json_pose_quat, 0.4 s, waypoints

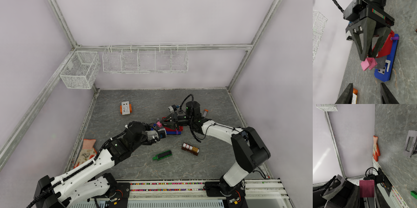R 301 21 192, -1 98 -20, -3 -20 -98, 23. L 252 74 223, 72 -51 -47, -65 -23 -73, 41. Camera -118 54 881, 63 0 -78, -1 -100 -1
{"right": {"position": [0.301, 0.021, 0.192], "rotation": [0.632, -0.775, 0.010, 0.013], "gripper": 0.023}, "left": {"position": [0.252, 0.074, 0.223], "rotation": [0.088, -0.601, 0.613, -0.505], "gripper": 0.041}}

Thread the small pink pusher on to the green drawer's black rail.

{"right": {"position": [0.258, -0.004, 0.156], "rotation": [0.558, -0.815, -0.088, -0.127], "gripper": 0.000}, "left": {"position": [0.214, 0.084, 0.175], "rotation": [-0.069, -0.674, 0.571, -0.464], "gripper": 0.034}}
